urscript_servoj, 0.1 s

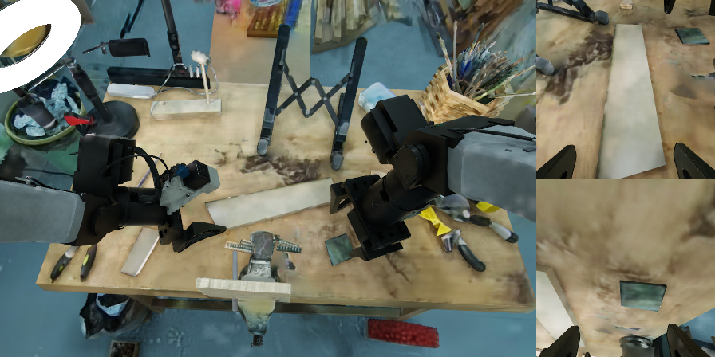R joints 16 92 52 -46 -17 88, 251 -147 48, 0 30 -95, -95 -31 -9, 73. L joints -13 105 37 14 50 48, 306 67 30, 20 -83 -52, -98 -22 -1, 80. Camera 54 -4 570, 49 -4 -87, -4 -100 2
servoj([0.2824, 1.5999, 0.9098, -0.7954, -0.2961, 1.5366]) # right
rq_move(54) # right
servoj([-0.2262, 1.8379, 0.6480, 0.2462, 0.8664, 0.8317]) # left
rq_move(33) # left

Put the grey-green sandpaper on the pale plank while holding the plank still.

rq_move(51) # right
servoj([-0.2345, 1.8618, 0.6420, 0.2778, 0.8606, 0.8188]) # left
